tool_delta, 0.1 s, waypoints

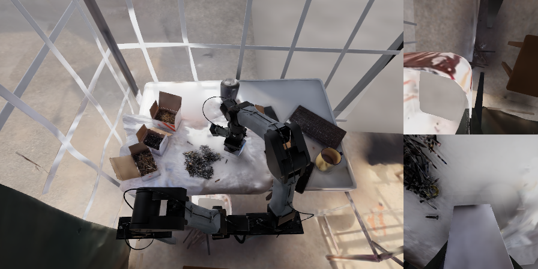R 136 855 429, 2 100 -5, 42 4 91, 43. L 66 944 121, 10 98 18, 12 17 -98, 2. Camera 906, -1 87 50, 100 1 0

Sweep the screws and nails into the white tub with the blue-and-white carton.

R494502489498502499499 L500501499499501500498
